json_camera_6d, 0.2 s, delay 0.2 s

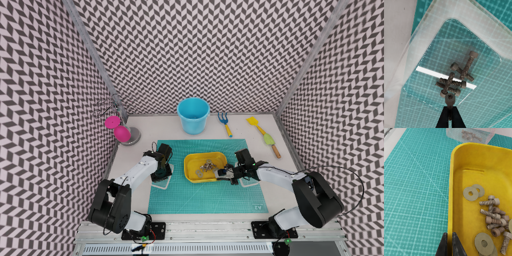R 141 269 833, -78 41 47, -15 -85 50, 7. L -159 270 854, -3 57 82, 93 -28 23, 5. Camera 882, -2 -63 -78
{"right": {"position": [0.141, 0.269, 0.833], "rotation": [-0.609, -0.316, -0.727, -0.151, -0.854, 0.498], "gripper": 0.007}, "left": {"position": [-0.159, 0.270, 0.854], "rotation": [-0.357, -0.769, 0.530, 0.934, -0.278, 0.225], "gripper": 0.005}}

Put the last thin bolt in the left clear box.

{"right": {"position": [0.141, 0.269, 0.834], "rotation": [-0.609, -0.317, -0.727, -0.150, -0.854, 0.497], "gripper": 0.003}, "left": {"position": [-0.162, 0.266, 0.868], "rotation": [-0.356, -0.803, 0.479, 0.934, -0.287, 0.212], "gripper": 0.000}}
